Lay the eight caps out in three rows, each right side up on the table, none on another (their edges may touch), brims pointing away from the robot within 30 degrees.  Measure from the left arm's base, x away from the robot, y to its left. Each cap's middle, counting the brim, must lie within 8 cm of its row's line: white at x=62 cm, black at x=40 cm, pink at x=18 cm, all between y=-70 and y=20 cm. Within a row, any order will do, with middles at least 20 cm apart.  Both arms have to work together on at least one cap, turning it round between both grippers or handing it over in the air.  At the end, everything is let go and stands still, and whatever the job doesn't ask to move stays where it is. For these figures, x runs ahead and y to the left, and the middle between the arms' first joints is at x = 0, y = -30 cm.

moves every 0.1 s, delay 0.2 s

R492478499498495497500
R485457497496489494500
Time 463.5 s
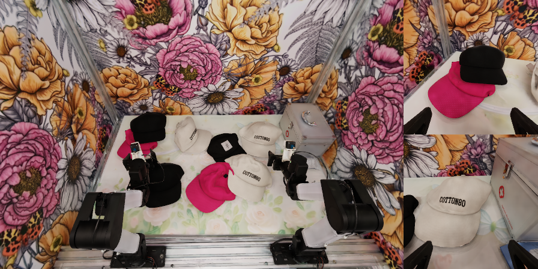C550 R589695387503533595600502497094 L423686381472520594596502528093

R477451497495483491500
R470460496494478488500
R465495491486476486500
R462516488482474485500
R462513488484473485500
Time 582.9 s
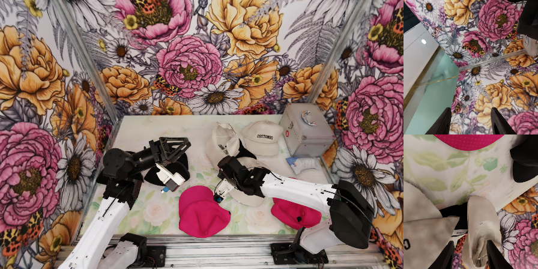C550 R519691358478573565419450530041 L486613339593478530506589544048

R504491512507501499500
R502490512506502500500
R503490511506502501500
R503490511506502501500
R503491511506502501500
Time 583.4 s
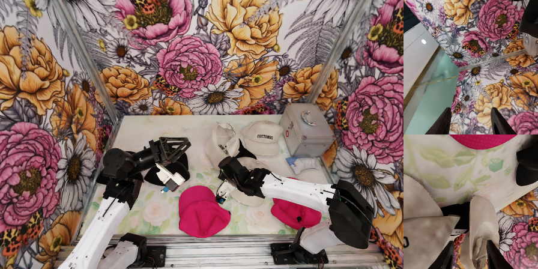C550 R520692358479573565416453526041 L486613339593478530506589544048

R502492509505502501500
R501494506503502501500
R500496503
R500498502
hold
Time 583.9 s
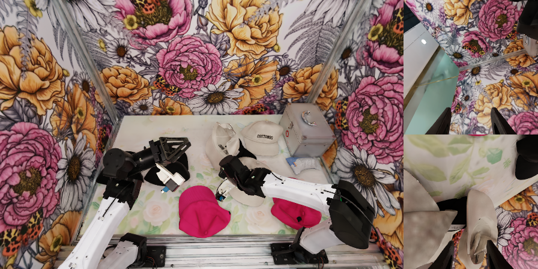C550 R520690361480570569416451525041 L486613339593478530506589544048

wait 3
R498508510
R496518519
R496518518
R492524517
R490522515499497500500
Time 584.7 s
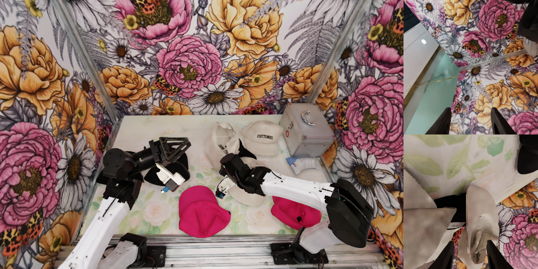C550 R521691365481569570417450526041 L486613339593478530506589544048

R490520514499497501500
R490519513499497500500
R490515511499497501500
R490514510
R491513510
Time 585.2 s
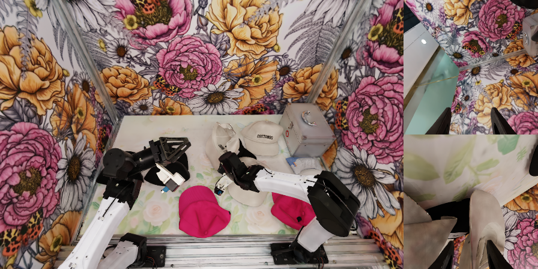C550 R520698370482569570417451526041 L486613339593478530506589544048

R491510508
R491509507
R491510507
R492511507
R493512506
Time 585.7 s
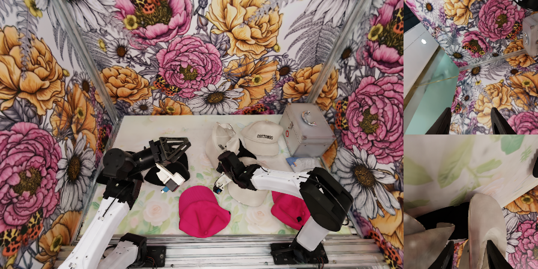C550 R519701373481569570417450526041 L486613339593478530506589544048

R494510504
R493508503
R494506502499498500492
R494507501499498500492
R495508501498498500484
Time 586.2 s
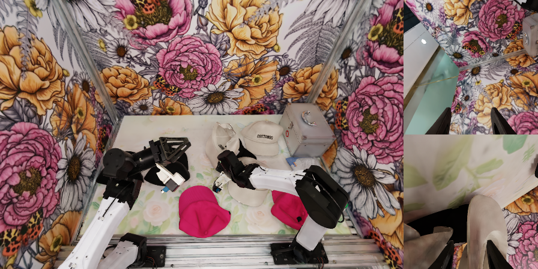C550 R519702375481568570417450526040 L486613339593478530506589544048

R495508500498498499484
R496507500498499499484
R497504500499499500486
R498501499500499500489
R499501499500500500491
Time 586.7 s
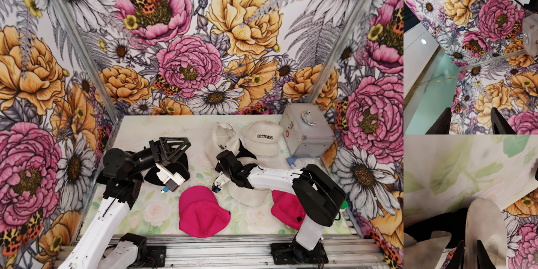C550 R517703375480569570417451525014 L486613339593478530506589544048

R502503497499500499492
R504505496498501498493
R504506496498501498495
R504506496498501498495
R504505497
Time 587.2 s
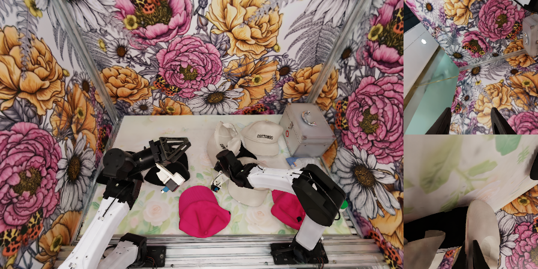C550 R516702376478567571417449523007 L486613339593478530506589544048

R505505497
R505505497
R504505497
R503504497
R502504497
R502504498
R502504498
R501503498
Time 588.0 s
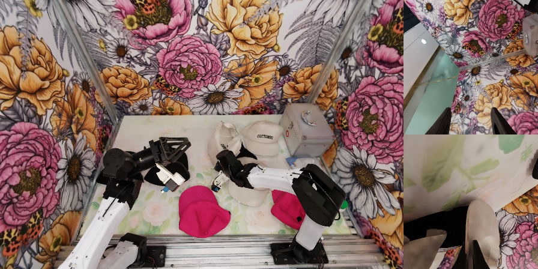C550 R517702376480568571417450524007 L486613339593478530506589544048

R501503497
R501503498
R501503498
R501503498
R501503498
R501503498
R501503498
R501503498
R501503499
R502503499
R501489499
R501476498
R500462498
R498448501
R495436505504499503494
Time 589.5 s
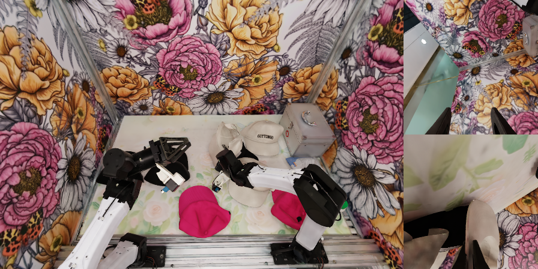C550 R518702375482570569416453527007 L486613339593478530506589544048

R492441509507498505494
R488434515510499511494
R485428520513501516495
R482431522514500516495
R481432527517503522495 L500500500493502497500
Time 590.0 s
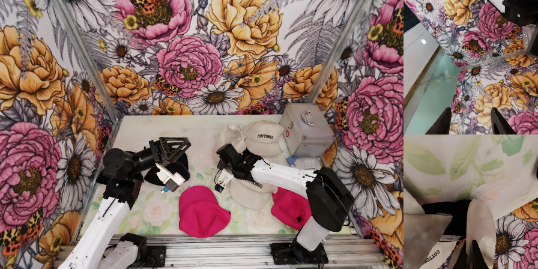C550 R521695371486578561414460532006 L486613339593478530506589544048

R482437530518505527495 L501500501486503495500
R481437532518508533495 L501499502481505494500
R480435534520509536495 L501499502479505493500
R480432533520509538495 L501498503477506493500
R480435530520505531495 L501498502483504494500
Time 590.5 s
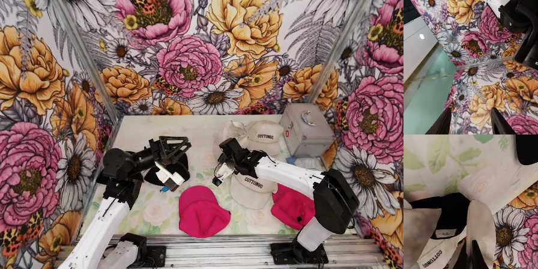C550 R520689373480575562425447540006 L486614339593478530511594533048

R481431530521505532495 L501497503483505494500
R482434527521503526495 L501496502489503496500
R484431526521504529495 L501495503487504495500
R485433524520503524495 L500494501491503496500
R486429526520504529495 L500492502488504495500
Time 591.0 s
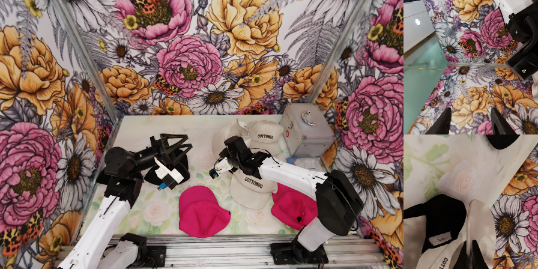C550 R519686377471568567445431547006 L486615341593479530518598511048

R486431524521503524495 L500491501492503496500
R487428524521504529495 L500490502489504495500
R487431522521502524495 L500489501493503496500
R489426523521503529495 L500488502490504495500
R489428522521502524495 L500488500494503496500
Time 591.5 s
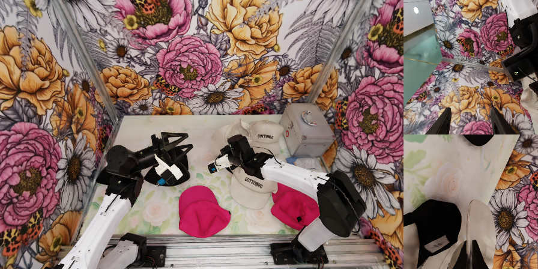C550 R518683380465563570461423550006 L486616342593480531523597495048

R489430520521501520495 L500489499497503497500
R489426520521502524495 L500489500494504496500
R490428519521501522495 L500489500495503497500
R491429518522501520495 L500489499497502498500
R492425518522502524495 L501488500494503497500
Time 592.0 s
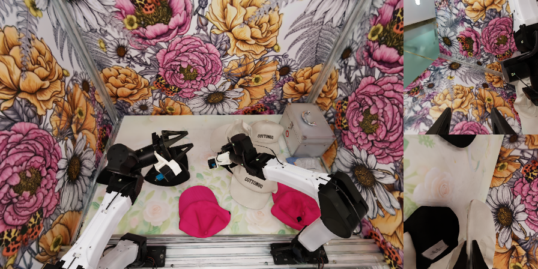C550 R518680381460558572475418552006 L486615344593480531527595483048

R492427517522501522495 L501489500495503497500
R492429517522501519495 L501491500496503498500
R493424517522502524495 L501492502492504497500
R493425516522501521495 L501491501495503497500
R493427515522501519495 L500491500497503498500
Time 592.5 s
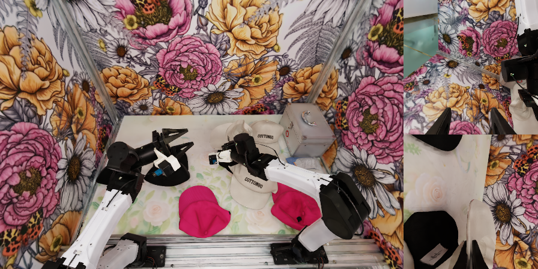C550 R518678383457553573487416553006 L486614345593479530529592474048

R493429515522500515495 L500491498
R494424515522501522495 L500489500496503497500
R494425514522501521495 L500489500497503498500
R495426514523500519495 L500490500498502498500
R494429513523500515495 L500490498
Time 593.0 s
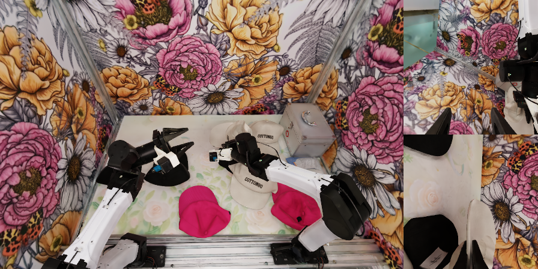C550 R518676384455549575498416554006 L487615346593480530530589466048

R496424513522501521495 L500490501496503497500
R496425513522501520495 L500490501496503498500
R496426512522500518495 L500490500498502498500
R495428511523500515495 L500490498
R496423511523501521495 L501490501495503497500
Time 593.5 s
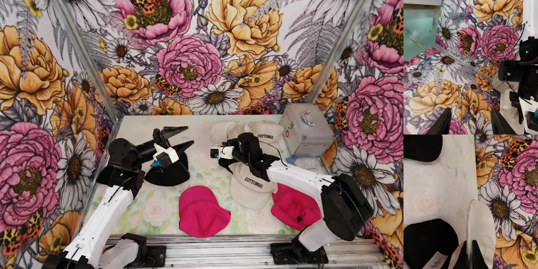C550 R518674384453545576507416554006 L487615347593480530532585459048

R497424511523501521495 L501490501496503498500
R497425511523500519495 L501490500498503498500
R497426511523500515495 L500490498
R496427510523499513495 L500491497
R498422509522500520495 L500490501496503498500
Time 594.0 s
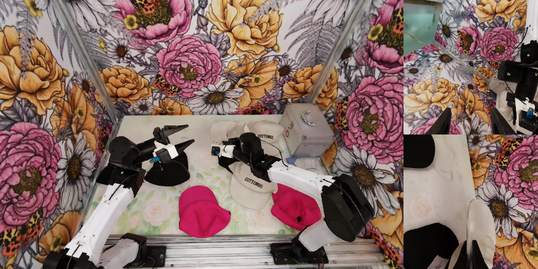C550 R519672385451541577516418554006 L487614348593480530533582453048

R498422509523500520495 L500490502497503498500
R498426509522501518495 L500492501498502498500
R499431508519501522495 L501494503493503497500
R501434506516501527495 L501494506488504496500
R503430505515501533495 L501493510483505495500
